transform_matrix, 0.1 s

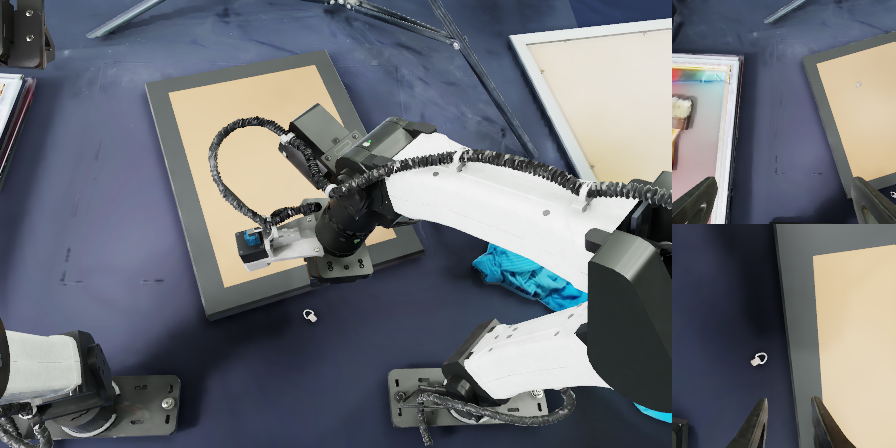R 151 -36 81, -6 26 -96, 98 20 0, 32. L 277 276 319, 49 0 -87, 1 -100 0, 94. Camera -122 1 721, 46 -9 -88, -4 -100 8
right matrix: -0.190 0.980 -0.056 0.151 0.946 0.198 0.256 -0.036 0.262 -0.004 -0.965 0.081; gripper: 0.032
left matrix: 0.873 0.006 0.488 0.277 0.006 -1.000 0.003 0.276 0.488 0.000 -0.873 0.319; gripper: 0.094

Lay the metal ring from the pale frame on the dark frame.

right matrix: 0.085 0.996 0.023 0.147 0.968 -0.088 0.236 -0.039 0.237 0.002 -0.972 0.071; gripper: 0.033
left matrix: 0.873 0.006 0.488 0.277 0.005 -1.000 0.003 0.276 0.488 0.000 -0.873 0.319
